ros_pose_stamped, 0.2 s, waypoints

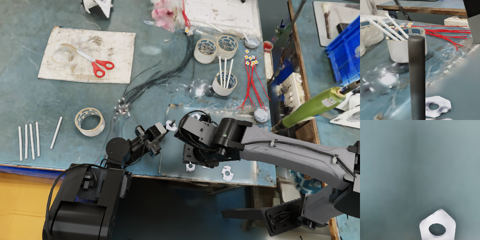R 252 -15 70, 10 10 -99, -38 -92 -13, 46. L 356 45 92, 39 -92 -5, -92 -38 -13, 7. Camera 128 152 744, 35 -22 -91, -26 -96 13
right_pose: {position: {x: 0.2515, y: -0.0150, z: 0.0703}, orientation: {x: -0.978, y: 0.197, z: -0.038, w: 0.056}}
right_gripper: {position: 0.0465}
left_pose: {position: {x: 0.3556, y: 0.0446, z: 0.0919}, orientation: {x: 0.576, y: -0.441, z: 0.598, w: 0.341}}
left_gripper: {position: 0.0066}

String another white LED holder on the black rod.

right_pose: {position: {x: 0.2469, y: -0.0096, z: 0.0684}, orientation: {x: -0.981, y: 0.181, z: -0.034, w: 0.058}}
right_gripper: {position: 0.0454}
left_pose: {position: {x: 0.3560, y: 0.0447, z: 0.0913}, orientation: {x: 0.579, y: -0.439, z: 0.596, w: 0.341}}
left_gripper: {position: 0.0000}
